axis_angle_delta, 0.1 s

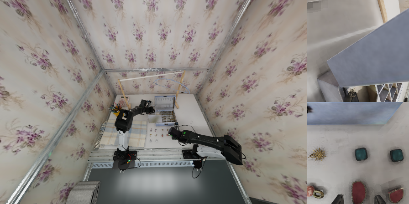R 170 -158 44, 50 0 -87, 2 -100 1, 35. L 419 33 66, 22 -78 -58, -25 -62 74, 0. Camera -124 59 886, 64 -1 -77, -2 -100 0

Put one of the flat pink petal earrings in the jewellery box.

right position: 0.2 0.1 -2.1; rotation: 0.27 0.47 0.84 1.2; gripper: 3.6
left position: -0.3 0.2 -1.1; rotation: 0.71 0.68 0.18 2.2
